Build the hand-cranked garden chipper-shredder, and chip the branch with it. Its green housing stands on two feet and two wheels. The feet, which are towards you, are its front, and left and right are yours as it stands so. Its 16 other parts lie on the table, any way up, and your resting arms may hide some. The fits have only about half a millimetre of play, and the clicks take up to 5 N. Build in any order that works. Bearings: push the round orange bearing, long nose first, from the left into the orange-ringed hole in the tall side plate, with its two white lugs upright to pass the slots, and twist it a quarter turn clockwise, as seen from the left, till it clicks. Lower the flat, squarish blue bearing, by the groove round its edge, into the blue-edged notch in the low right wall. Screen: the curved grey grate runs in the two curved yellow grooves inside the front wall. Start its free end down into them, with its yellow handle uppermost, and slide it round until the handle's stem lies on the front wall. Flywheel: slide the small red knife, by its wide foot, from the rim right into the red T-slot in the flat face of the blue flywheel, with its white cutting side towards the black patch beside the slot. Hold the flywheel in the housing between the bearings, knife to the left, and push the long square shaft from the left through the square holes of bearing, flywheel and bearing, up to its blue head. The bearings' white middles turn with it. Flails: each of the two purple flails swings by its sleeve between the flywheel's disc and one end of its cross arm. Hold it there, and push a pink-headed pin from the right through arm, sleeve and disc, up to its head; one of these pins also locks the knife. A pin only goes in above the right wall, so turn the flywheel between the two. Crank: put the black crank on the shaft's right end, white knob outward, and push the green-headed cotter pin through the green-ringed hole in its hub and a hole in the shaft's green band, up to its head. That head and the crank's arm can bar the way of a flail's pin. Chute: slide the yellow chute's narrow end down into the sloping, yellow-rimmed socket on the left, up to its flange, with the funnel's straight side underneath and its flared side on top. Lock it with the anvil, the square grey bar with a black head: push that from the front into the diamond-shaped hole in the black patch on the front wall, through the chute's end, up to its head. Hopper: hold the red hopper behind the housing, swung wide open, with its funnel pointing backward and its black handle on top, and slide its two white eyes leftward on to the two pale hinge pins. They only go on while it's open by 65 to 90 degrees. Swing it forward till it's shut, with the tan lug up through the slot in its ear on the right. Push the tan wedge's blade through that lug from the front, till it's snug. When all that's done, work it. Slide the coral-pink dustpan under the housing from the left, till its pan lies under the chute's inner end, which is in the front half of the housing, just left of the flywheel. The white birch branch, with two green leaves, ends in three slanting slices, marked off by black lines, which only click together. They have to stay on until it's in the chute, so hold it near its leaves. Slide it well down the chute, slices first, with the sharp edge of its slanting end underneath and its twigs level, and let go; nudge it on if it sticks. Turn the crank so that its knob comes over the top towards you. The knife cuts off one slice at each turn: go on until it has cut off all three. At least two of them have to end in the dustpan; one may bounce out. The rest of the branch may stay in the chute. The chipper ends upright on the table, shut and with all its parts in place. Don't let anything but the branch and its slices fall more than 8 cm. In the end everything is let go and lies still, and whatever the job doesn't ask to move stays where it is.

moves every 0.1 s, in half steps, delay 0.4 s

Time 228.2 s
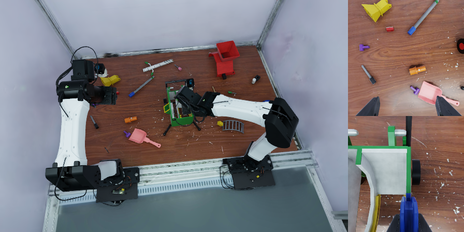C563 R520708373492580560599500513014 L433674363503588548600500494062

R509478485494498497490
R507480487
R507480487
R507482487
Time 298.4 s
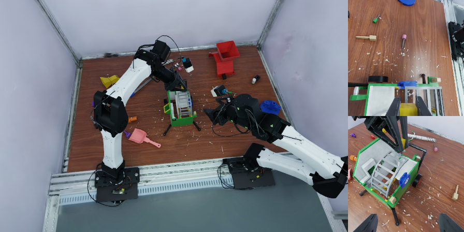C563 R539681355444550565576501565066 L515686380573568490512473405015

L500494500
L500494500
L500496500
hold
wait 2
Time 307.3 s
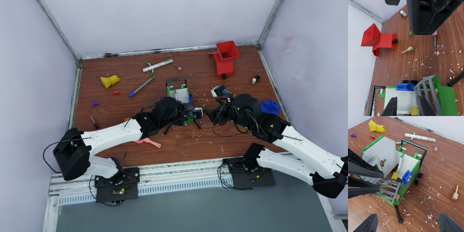C563 R539681355444550565576501565066 L519690358564545562513573433022

L497510492546496502500
L497522492544496506500
L497528492543498508500
L495532493539498508500
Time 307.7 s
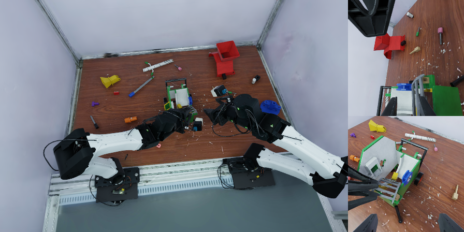C563 R539681355444550565576501565066 L520693355563534570513584448022

L493532493533498509500
L492524495527498509500
L494518495524500506500
L494518497518500506500
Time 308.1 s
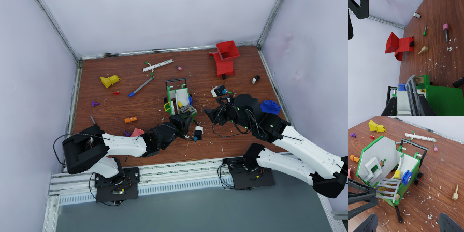C563 R539681355444550565576501565066 L520699353562519576510594468022

L492524495513500509500
L492524495511502509500
L492526495509502511500
L494532495509502513500
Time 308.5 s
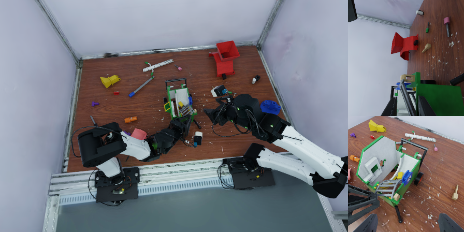C563 R539681355444550565576501565066 L520702353561512578508597479022

L494534495509502513500
L494530495507502513500
L493522493505502511500
L493514493503502508500
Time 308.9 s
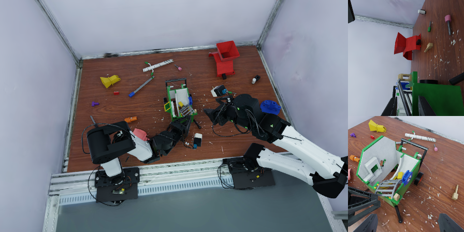C563 R539681355444550565576501565066 L520704353561508579507598484022

L493518493501502508500
L492522495499502510500
L494526495499502512500
L496524496499502512500
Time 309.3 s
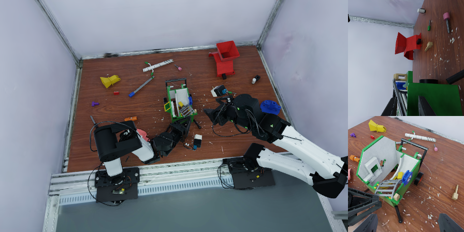C563 R539681355444550565576501565066 L520705353561506579507599487022

L498518496499502508500
L498514498499500506500
L500508498
L502504498
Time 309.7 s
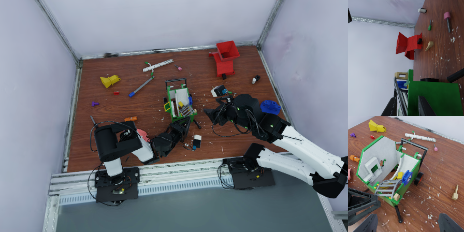C563 R539681355444550565576501565066 L519706353561507579505599488022

hold
hold
hold
hold
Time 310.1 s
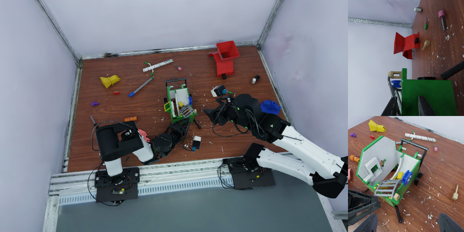C563 R539681355444550565576501565066 L519707352561508579503599488022

L500500502498500500508
L500500502498500500508
L500498502500500500505
L500494502
L500494502
L500494502
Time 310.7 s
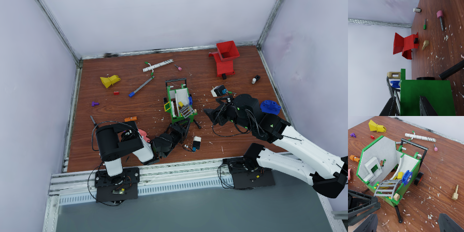C563 R539681355444550565576501565066 L519708352561510579501599487029

L502494500
L502494500
L502494500
L502494500
L502494498
L502494500
L500494500
L500494500
L502494500
L500494500
L500494500
L500496500
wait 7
R498504502492498501500 L486498481
R495508506482498504500 L471496463
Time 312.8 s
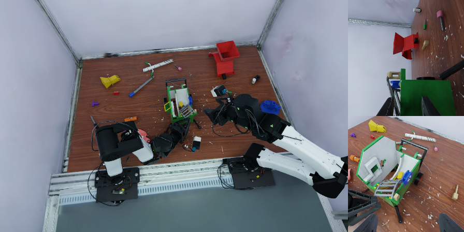C563 R539681355444550565576501565066 L519708352561509579502599487030

R493514511469496507493 L455496446494498497500
R487514513459492510493 L443498439488494495500
R483510511452490516491 L440492450481490492500
R479508506450488520495 L437494462474486494500
R480510502450486522492 L439494482472484497500
R480510502448484521494 L442506493470486503500
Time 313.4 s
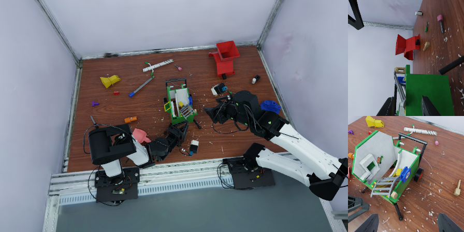C563 R540684358445558560577509563060 L515704344563506577506599487030

R482508502448484521492 L445516507469486511500
R482506504450484522495 L451514514467486511500
R484506501452484520492 L453500528465486509500
R486504499456484520494 L452492540463486505500
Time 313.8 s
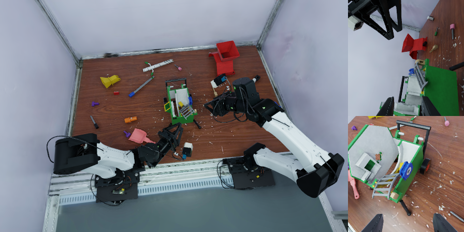C563 R539688362440567544575530559051 L507692339561503579522595479030

R486496495466486517500 L463504535467492507500
R486498495467486515495 L470516539463496507500
R486500497465486515495 L474520546460500502500
R490500499467488513500 L476514546462500499500
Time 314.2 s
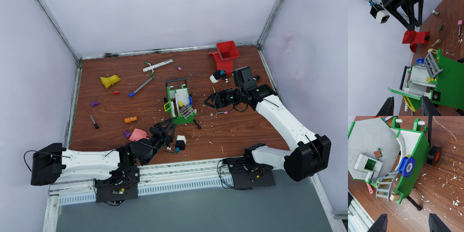C563 R538691366434571524571550550042 L499684343555509583530590470030

R490504499465490515495 L478516548461500490500
R490504497460488516495 L481524551459502486500
R490498497467490515500 L486532543463502491500
R488502497463490515494 L484540541463502487500
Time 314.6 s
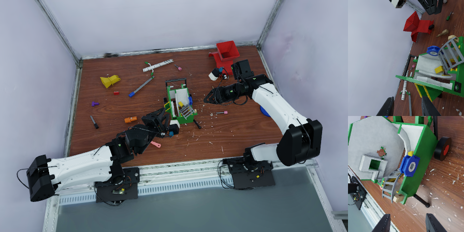C563 R537693368429570510567562542038 L491680353549519585537584460030

R487502493456490516494 L484552541459504482500
R482502496450490518492 L478554538461500482500
R482506494446490519495 L481544528466500481500
R477504484444490519492 L501528508477506486500
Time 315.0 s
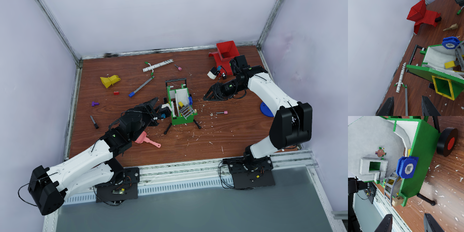C563 R537695370426567497563571533031 L486681362547527584545574451030

R474500478442490521494 L510518499485508491500
R470496475442492521492 L511512495488506497500
R466496471440492521495 L508512497490504499500
R467492469446494519494 L504512498492502499500
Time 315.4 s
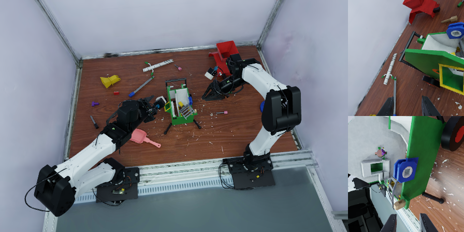C563 R534698373423560480557580518022 L481687368547535581553562442030

R467488469452494516500 L504512498492502501500
R471484469461496514500 L502512500494502501500
R474482474471498511500 L500508500
R476484478477500508500 L500504500
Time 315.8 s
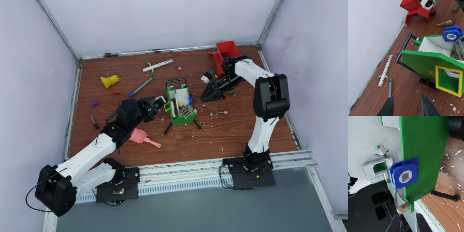C563 R531701372420548464551586499013 L482688368549536579553560440030

R476488478481500506500
R476492478482500504500
R480496480484500505500
R487494485484502503500
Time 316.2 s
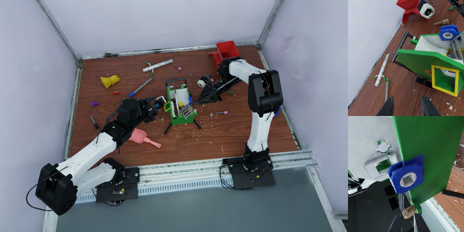C563 R528701370419540458548587491012 L483689367550538578552558438030

R491494487484502503500
R493492487484502503500
R493492487484502503500
R493492485484502503500
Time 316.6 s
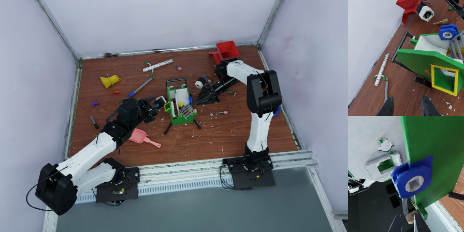C563 R526701369419539457547588491012 L483689367550538578552558438030

R495494486486500501500
R497498488488500499500
R499500494492500499500
hold
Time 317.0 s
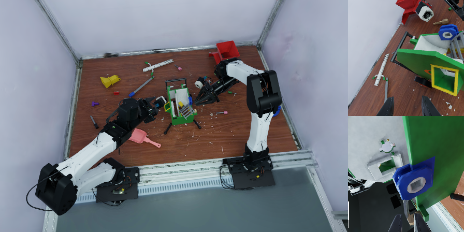C563 R525701369418538457546588490012 L483689367550539578552558438030

hold
hold
hold
hold
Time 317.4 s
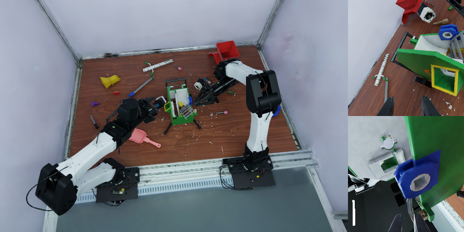C563 R525700367418535455545588485012 L483689367550539578552558438030

R492504495
R485508491
R485506491
R482502494506500501500
R484496501510502503500
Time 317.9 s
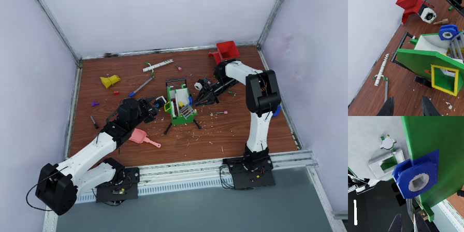C563 R525700367418535455546587484012 L483689367550539578552558438030

R486494501510502503500
R486490501512502503500
R484490501512500505500
R484490501514500505500
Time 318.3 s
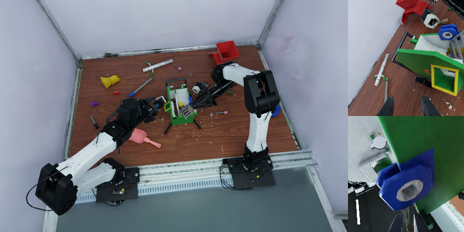C563 R522703364419534453547586481012 L483689367550539578552558438030

R478492498514498505500
R474494496513498507500
R474494496513496507500
R476494496513496507500
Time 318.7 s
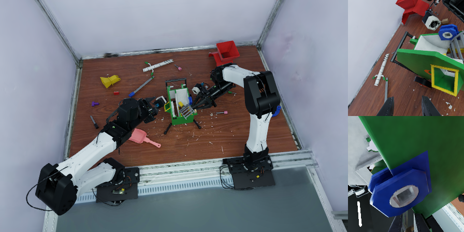C563 R522703364418535454548585479011 L483689367550539578552558438030

R480494498515496507500
R482494498515496507500
R484494499516494505500
R484494499516494505500
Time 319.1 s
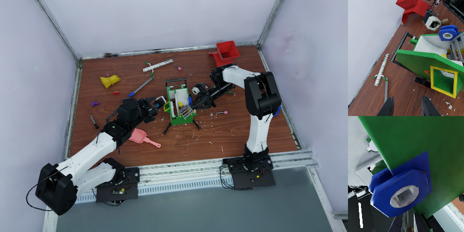C563 R521703364418535455548585478011 L483689367550539578552558438030

R484494499516494505500
R484494501516494505500
R484494501516494505500
R484494501516494505500
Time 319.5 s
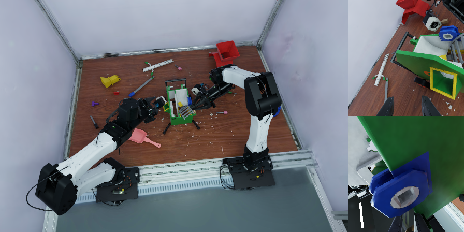C563 R521703364418534455548585477011 L483689367550538578552558438030

R484494501516494505500
R484494501516494505500
R484494501516494505500
R484494501516494505500
R484494501516494505500
R484494501516494505500
R484494501516494505489
R484494501516494505489
R486496501516494505500
R496496504512498503500
R503494508508502501500
R505492507506502501500
R506494505
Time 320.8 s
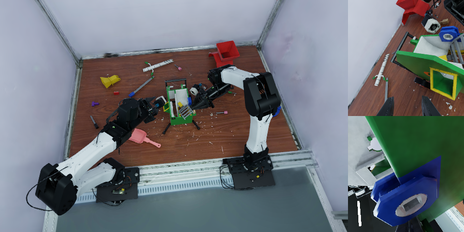C563 R518703362418534453547587482000 L483689367550538578552558438030

R506496503
R504500500
R504500500
hold
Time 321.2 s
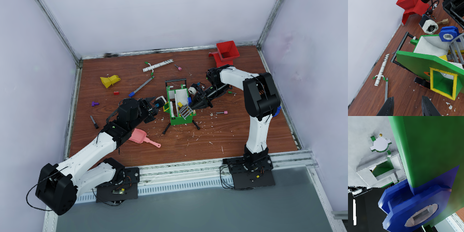C563 R518703363418535454545588485000 L483689367550538578552558438030

hold
hold
hold
hold
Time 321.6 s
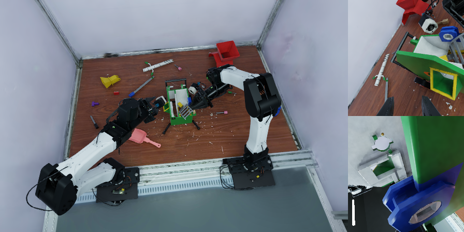C563 R518703363418535455546588486000 L483689367550538578552558438030

hold
R506500503
R512498505
R513498507
R511498509
R511498509
R511500509
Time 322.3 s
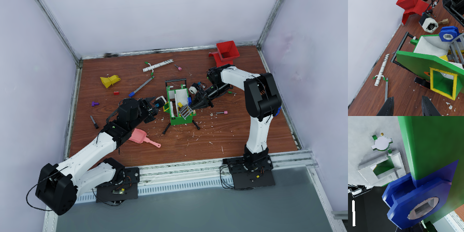C563 R519703363418535455546587484000 L483689367550538578552558438030

R509504507
R509506507
R511508509
R509510509
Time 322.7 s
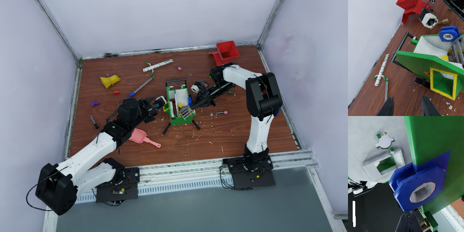C563 R521701364418535456546588485000 L483689367550538578552558438030

R505514507496498500514
R500516502496498500510
R498516502496498500507
R498516504
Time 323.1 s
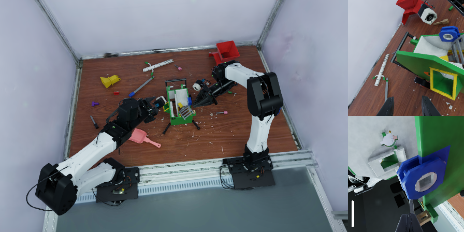C563 R523699366417536456545588486000 L483689367550538578552558438030

R498516502
R498514502
R498506502
hold
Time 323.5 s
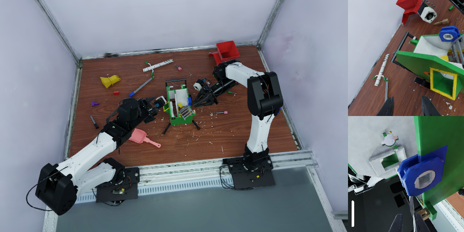C563 R523699366417535456545588486010 L483689367550538578552558438030

hold
hold
hold
hold
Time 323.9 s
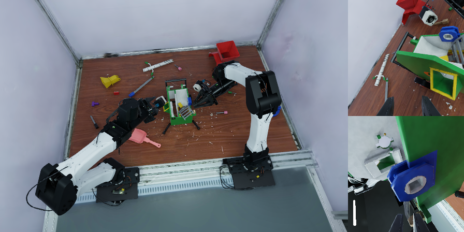C563 R523701366418535455546588485010 L483689367550538578552558438030

hold
R496498496498502500500
R493496491496504500500
R493496491496504500500
R491496491
R487494491
R487492491
R487490489
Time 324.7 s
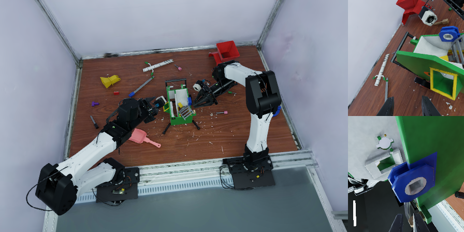C563 R523701366418535455546587484010 L483689367550538578552558438030

R487486491
R489484493503502506500
R488482495503502506500
R490482495501504506500
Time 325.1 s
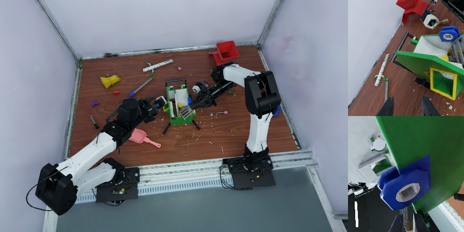C563 R522703365418536455548586482010 L483689367550538578552558438030

R493482493501504506500
R495482493501504506500
R495480493503502506500
R494480495503502506500
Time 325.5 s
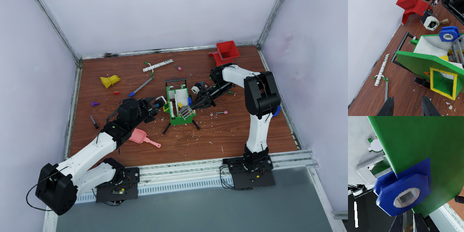C563 R521704365418536455548586482010 L483689367550538578552558438030

R494482495503502506500
R496488498
R498496500
hold
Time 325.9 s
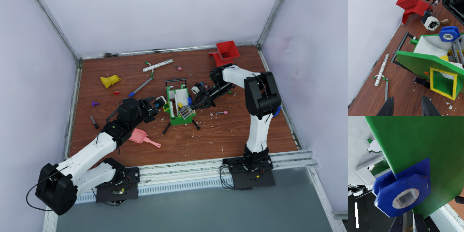C563 R521703364418536455547586482010 L483689367550538578552558438030

hold
hold
hold
R498504498
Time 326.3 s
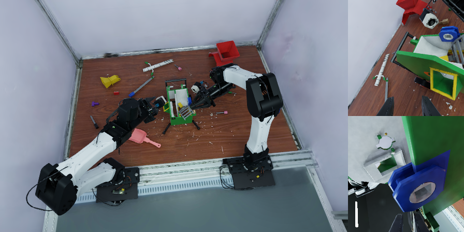C563 R520701364417534457545588483010 L483689367550538578552558438030

R498504498
R496504498
R494502497
R494502497
R494500497
R496498500
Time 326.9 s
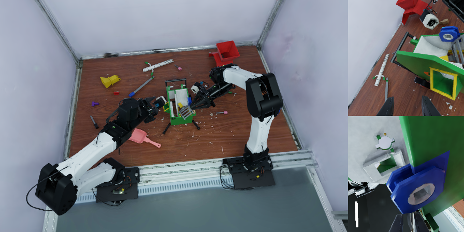C563 R520701364417534456545588482010 L483689367550538578552558438030

R496498500
R496498498
R494498497
R494498497
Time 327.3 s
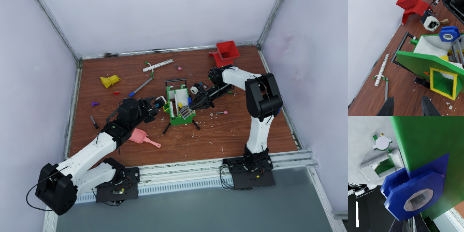C563 R519702363417534456545587482010 L483689367550538578552558438030

R494498499
R494498497
R494498497
R496496498
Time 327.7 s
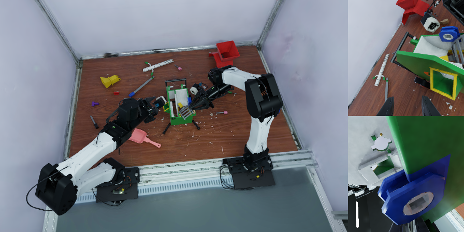C563 R518703363417534456545587482010 L483689367550538578552558438030

R498496498
R498496498
R498496498
R498496498
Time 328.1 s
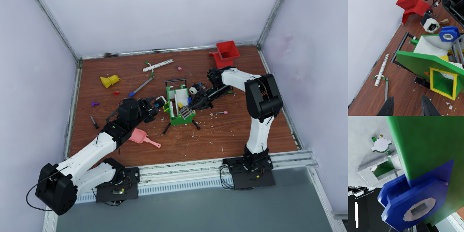C563 R518703363417534457545587482010 L483689367550538578552558438030

R500496498
hold
hold
hold
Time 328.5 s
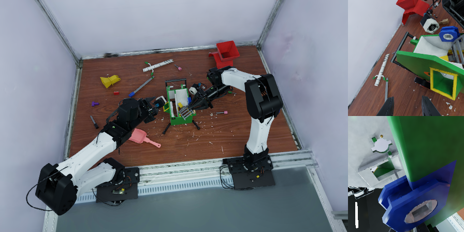C563 R518703363417534457545587482010 L483689367550538578552558438030

hold
R500500498498500500490
R500500498498500500490
hold
hold
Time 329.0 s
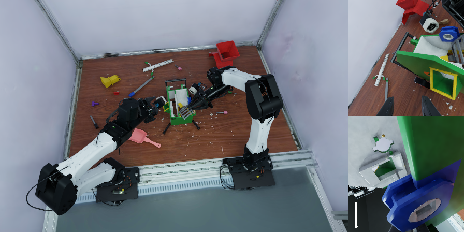C563 R518703363417534457545588483010 L483689367550538578552558438030

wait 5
R500494500498498500497
R498488500500496502497
R496484500
R496480500498496504497
R494480503499496506497
R493480505503496508497
